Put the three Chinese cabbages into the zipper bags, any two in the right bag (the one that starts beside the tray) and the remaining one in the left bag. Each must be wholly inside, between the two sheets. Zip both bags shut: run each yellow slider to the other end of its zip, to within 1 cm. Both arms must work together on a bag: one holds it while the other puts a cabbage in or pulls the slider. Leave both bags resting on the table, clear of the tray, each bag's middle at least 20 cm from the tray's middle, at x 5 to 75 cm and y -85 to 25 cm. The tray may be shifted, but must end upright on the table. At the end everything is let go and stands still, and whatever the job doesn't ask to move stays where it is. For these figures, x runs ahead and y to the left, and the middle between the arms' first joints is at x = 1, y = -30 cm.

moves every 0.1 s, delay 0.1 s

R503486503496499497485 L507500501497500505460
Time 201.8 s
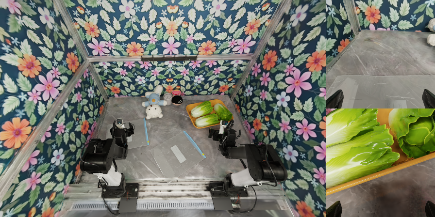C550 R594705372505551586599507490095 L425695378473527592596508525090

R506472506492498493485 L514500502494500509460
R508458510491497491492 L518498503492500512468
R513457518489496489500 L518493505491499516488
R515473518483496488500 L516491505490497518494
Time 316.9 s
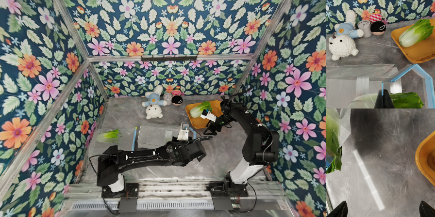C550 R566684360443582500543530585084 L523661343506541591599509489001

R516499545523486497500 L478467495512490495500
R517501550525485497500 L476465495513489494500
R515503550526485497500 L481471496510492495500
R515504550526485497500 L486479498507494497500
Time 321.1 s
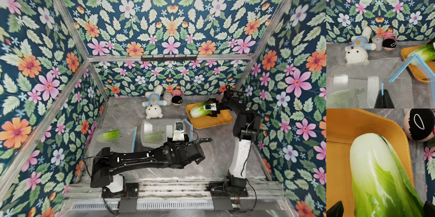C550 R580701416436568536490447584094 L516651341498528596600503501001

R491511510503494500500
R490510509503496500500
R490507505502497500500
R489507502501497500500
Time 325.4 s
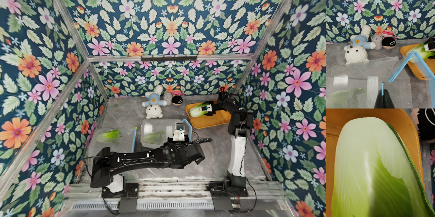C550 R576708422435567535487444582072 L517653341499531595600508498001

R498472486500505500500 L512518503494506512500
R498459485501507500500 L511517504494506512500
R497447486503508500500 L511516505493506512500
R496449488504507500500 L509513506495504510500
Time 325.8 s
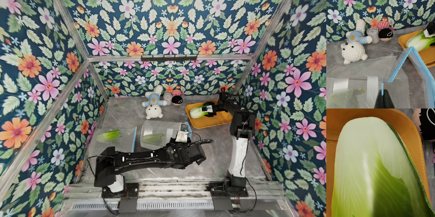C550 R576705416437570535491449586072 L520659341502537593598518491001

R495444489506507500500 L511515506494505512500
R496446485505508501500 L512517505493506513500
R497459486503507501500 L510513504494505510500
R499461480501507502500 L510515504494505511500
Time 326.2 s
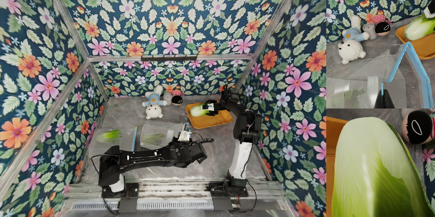C550 R576693411440569540496448585072 L522663342502542591595527485001

R501463473498508502500 L510517505493506513500
R501470473498507502500 L509515505494505511500
R504474468496507503500 L508516505494505512500
R507480463494508504500 L507515504494504511500
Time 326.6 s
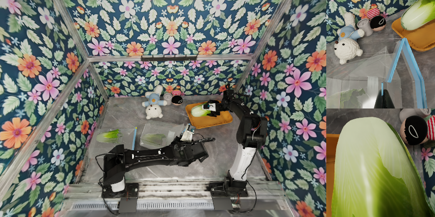C550 R575687404442570541502451587072 L525667343503546589592534479001

R508486455490508505500 L508515504494505512500
R511487453489509505500 L508516504493505512500
R512486453490509505500 L507517505493505513500
R510487451490509505500 L508517505493505513500
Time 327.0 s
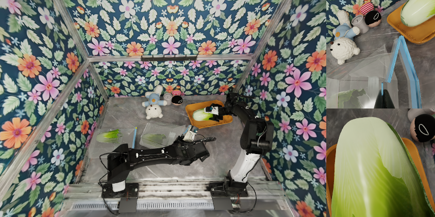C550 R579687389443574536511464593072 L528672343503552585587542472001

R509488450489508505500 L507518505493505513500
R508489449489508506500 L507518504494505513500
R508490450488508506500 L507517504494505513500
R505492448488508506500 L507517505494505513500
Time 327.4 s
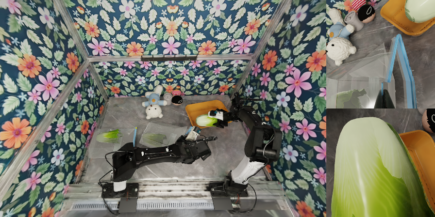C550 R582686377443576531518474595072 L530676344502556583581548466001

R502492447488508507500 L507517505493505513500
R499493448488508507500 L506517505493505512500
R497494447486509507500 L504512504495504509500
R494495448485509508500 L501508503497502507500
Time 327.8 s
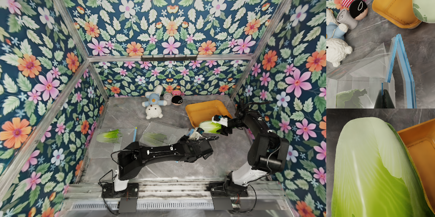C550 R584686363443578526526487596072 L532680344500561579575552460001

R493496454487508507500 L500504503498501505500
R491497453485509508500 L500503504499500504500
R489498451484510508500 L500504504499500503500
R490497459486509507500 L500504504499500503500
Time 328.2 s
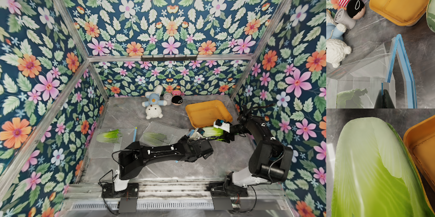C550 R582687350441579520534502594072 L532680344500561579574554459001

R487498458485510507500 L499504503
R485499456483511508500 L500502502
R486500460485510507500
R486499459484510507500
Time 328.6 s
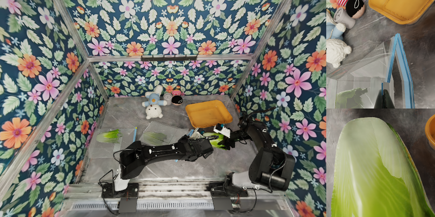C550 R579688339439578513541517590072 L532681345499562579572555458001

R486499462485510507500
R485500461485509507500
R488499470489507506500
R489498474490507506500
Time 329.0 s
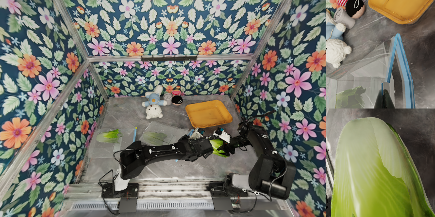C550 R576689330437578508546529584072 L532681345499562579572555458001

R490498476491507505500
R490498476491506505500
R490497478492506505500
R491498480493505505500
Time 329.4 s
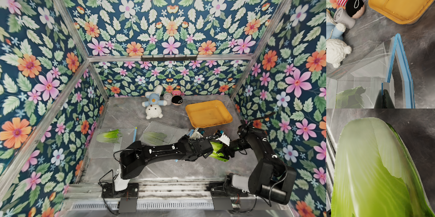C550 R575689326436577505548535580072 L532681345499562579572555458001

R491498481494505505500
R491498482494505505500
R491497483494505505500
R491497484495504505500
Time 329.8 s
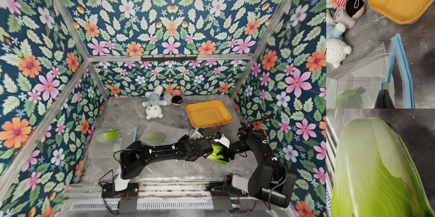C550 R574690322436577503550539577072 L532681345499562579572555458001

R492497486496504505500
R493497489497503505500
R493496491497503504500
R493496491498502504500
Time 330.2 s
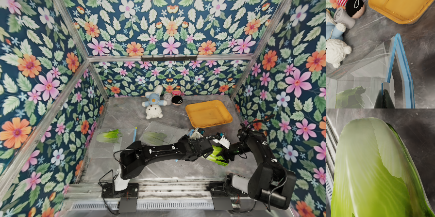C550 R574690321435576503551541576072 L532681345499562579572555458001

R493496492498502504500
R494496492498502504500
R494496493499502504500
R495497495499502504500
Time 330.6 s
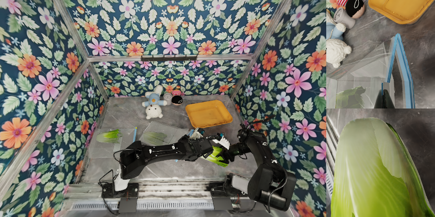C550 R573690320434575502551542575072 L532681345499562579572555458001

R497498498
hold
hold
hold
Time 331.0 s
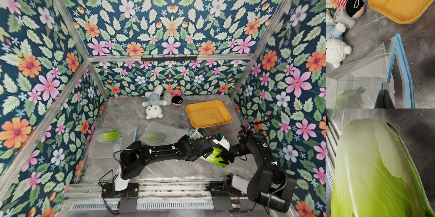C550 R572689319432574503551544574072 L532681345499562579572555458001

hold
hold
R504502503 L506503501499499498500
R508504505499499500500 L511505502498499496500
R510504507 L515507503497499495500
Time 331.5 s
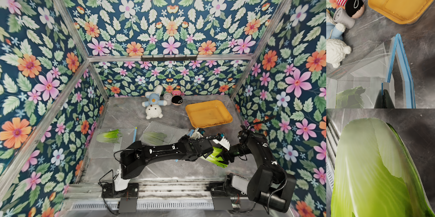C550 R573689319432573503552546572072 L533682345499563578572555458001

R510504508500498499500 L515506502497499493500
R509501508502497498500 L514503502497498493500
R508500508503497498500 L511500501498498493500
R509500508503497497500 L510499501499498494500
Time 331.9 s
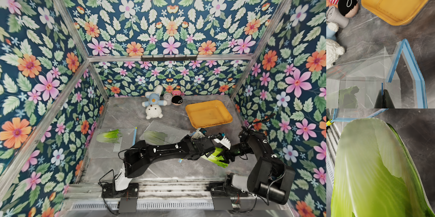C550 R574691320430571501551549571072 L537685346500565576574550456001

R509501507502497497500 L509501500499499494500
R509501508502497497500 L510502501499499494500
R510502507502497497500 L511502501499498494500
R509502506502497497500 L511501502499498494500
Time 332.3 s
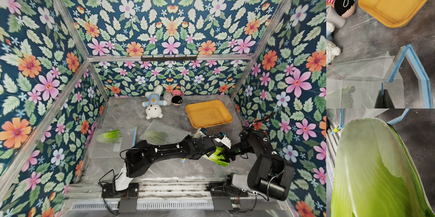C550 R575691322429571500550550570072 L539686346501566575575549456001

R508501505502497496500 L508499501499498494500
R507500504503497496500 L505498500499499495500
R507500504503497496500 L504496500500499496500
R506501503502497496500 L503496500500499496500
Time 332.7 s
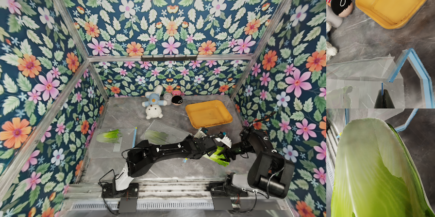C550 R576691322429571501550550571072 L540687347502567574576547456001

R506501503502497496500 L503496500500499497500
R505501503502497497500 L503496500500499496500
R503501501501498498500 L503496500501499497500
R502501501 L502497500
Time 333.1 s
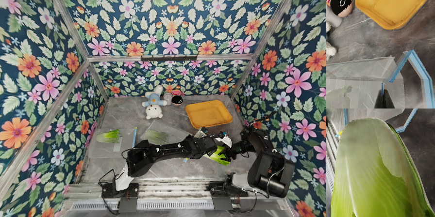C550 R577691323431572500550547573072 L540687347503567574578545456001

L501497500
L501497500
L501497500
L500498500
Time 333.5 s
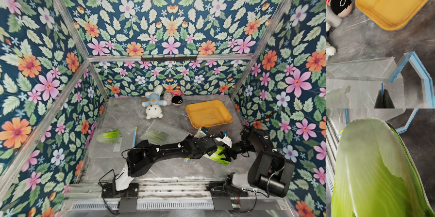C550 R577691323431573500550547573072 L541686347503567574578545457001

L500498500
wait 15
R492498503495501495500 L500499500499500498500
R485496507489502490500 L500500500498500496500
R480494510485502486500 L500500499497500495500
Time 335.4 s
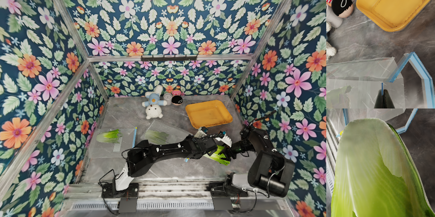C550 R575691324433575496550548572072 L541686347504566575579544457001

R481494511483505484500 L500500499496500494500
R483498511482509485500 L500500499494501492500
R484502510481510487500 L500500499493500491500
R484505510482510489500 L500501499493500490500
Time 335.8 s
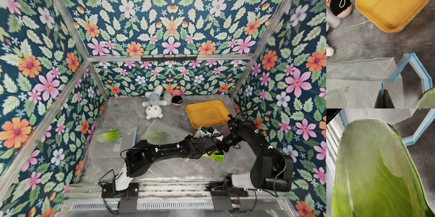C550 R567688327443581484557552564072 L541686347507567574580540456001

R483504511483510490500 L501502499493500490500
R481508511487510494500 L501503498493500490500
R480512511490510498500 L502503498492500490500
R478515511493510501500 L502502498492500489500
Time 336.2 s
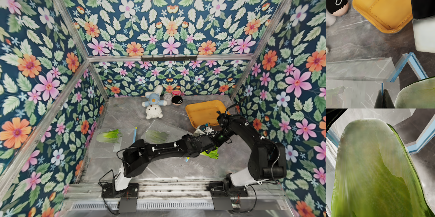C550 R561690330447581475565557550072 L541685347512569572583533455001

R475515513494510504500 L502502498492500489500
R474516512497509505500 L501502497493500491500
R476516509499508505500 L502503498494500492500
R480515507501507505500 L502503498494500494500
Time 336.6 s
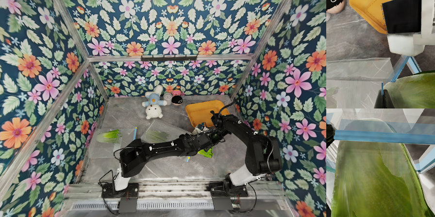C550 R555694333443579476567561543072 L541685347516570569585526454001

R485510506502505504500 L501503498495500495500
R488508506502505504500 L501502498495500495500
R488507506502504504500 L500502498496500496500
R488508504502503504500 L500501498496499496500
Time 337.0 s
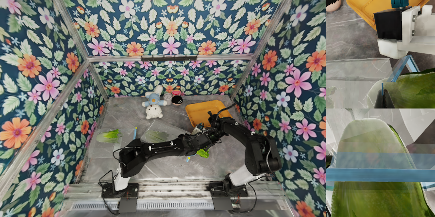C550 R552697335440578480568562540072 L541686347519572567585522453001

R488508503502502503500 L500501499497499497500
R488508503502502503500
R489508503502502503500
R490507503502502503500
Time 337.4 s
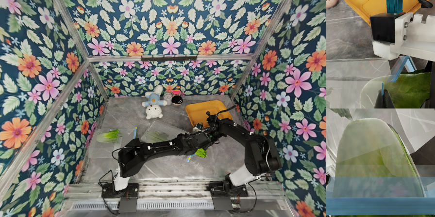C550 R549699336439577482567563539072 L541686346520573565586518453001

R493506502501501503500
R494504501
R496504499
R496503499
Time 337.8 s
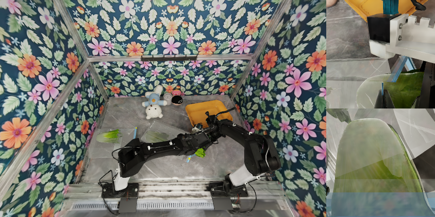C550 R548699337438576483567563539072 L541686346520573565586518453001

R497503498
R497503498
R497503498
R498502499
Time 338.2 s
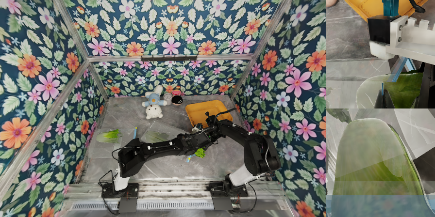C550 R548700337437576483567564539072 L541686346520573565586518453001

hold
hold
hold
R500500500500500500514 L499500500500500500490
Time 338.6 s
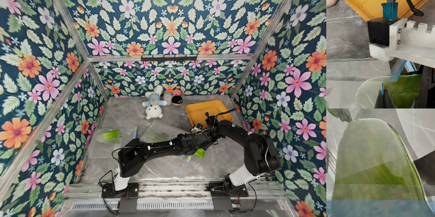C550 R547700337437576483566564539072 L541686346520573565586518453001

R500500500500500500514
R500500500500500499509
L503501499
L503501499
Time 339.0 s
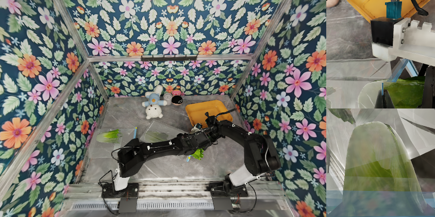C550 R547700337436575483565565539084 L540686347519573566587519454001

L503501499
L503501499
L503501499
R510493498 L503501499
R518486496 L503501499
R526478495 L503501499
R530472495 L503500499
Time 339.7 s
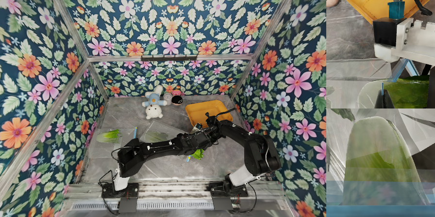C550 R551697336436575483566565537084 L540686347519573565586519453001

R531471495 L501490500495505502500
R531474492 L499479501489509505500
R529479492499503503500 L497469502485512508500
R526483492497508505500 L494465503483514510500
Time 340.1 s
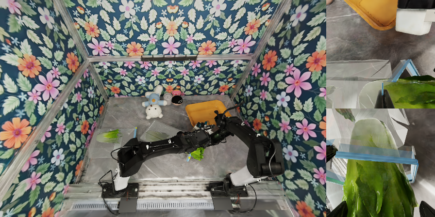C550 R560691336435575485567565535084 L542677348525578558584513447001

R523486495496513508500 L487476499483516514500
R521489497496515510500 L481488496482517518500
R519491498495517512500 L476494495486514518500
R517492498494518514500 L475495495489510516500
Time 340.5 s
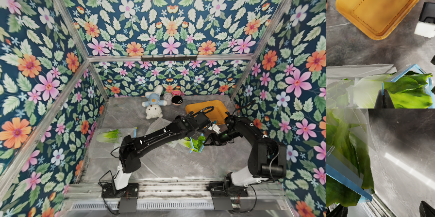C550 R567690337430571493568570522084 L541666351528584546578509438001

R516492499494519514500 L473496496493507514500
R516492500494519515500 L473494499495505512500
R516493501493519515500 L472492503496503510500
R516494502493520515500 L473489504497503509500
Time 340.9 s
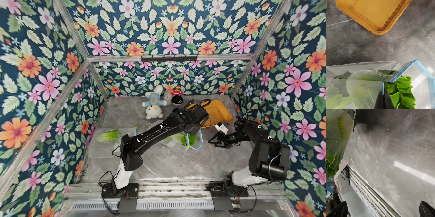C550 R574689338423563506563577506084 L536661351526587542575510434001

R509495500494514512500 L473486504499501507500
R502494498496508509500 L473486503501500506500
R498494497497504507500 L474486501503498505500
R497495497497503506500 L474481500504498504500
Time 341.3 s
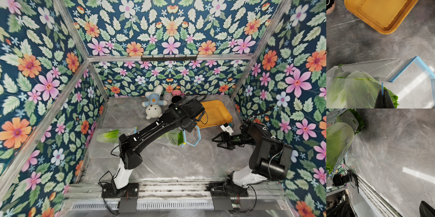C550 R577688339420558513559581498084 L532657353525587542575510435001

R497496496497502505500 L474480500505497504500
R497496496497502505500 L478486500504497504500
R498497496497502504500 L480490500503498504500
R499498497498501503500 L481493501503498505500
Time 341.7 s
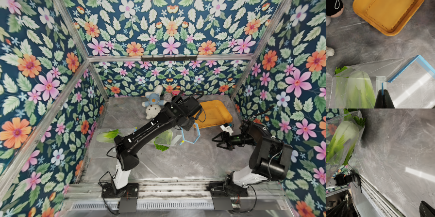C550 R576687338418556512556583495084 L529652353526585546577511437001

L481493502503497505500
L481492502503497504500
L481491502504497504500
L480489502504496503500
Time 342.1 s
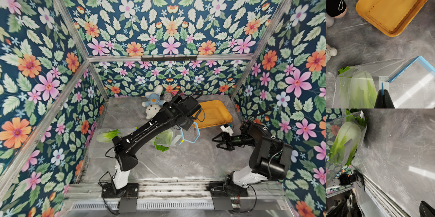C550 R576687338417555512554584493084 L528650353525584547577512438001

L482491502503497503500
L485494502502497503500
L487497502502498504500
L488498501502498504500
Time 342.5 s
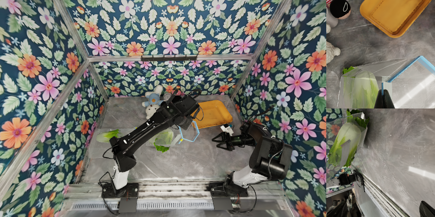C550 R576687338417555512554584494084 L526648354525583549578512439001

L488498501502498504500
L488498501502498504500
L489499501501499504500
L491500500500499504500
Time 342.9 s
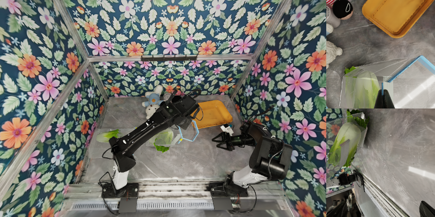C550 R576687338417555512554584494084 L525648354524583551579514440001

L493501499500500503500
L495502498499500503500
L496501498
L498502499
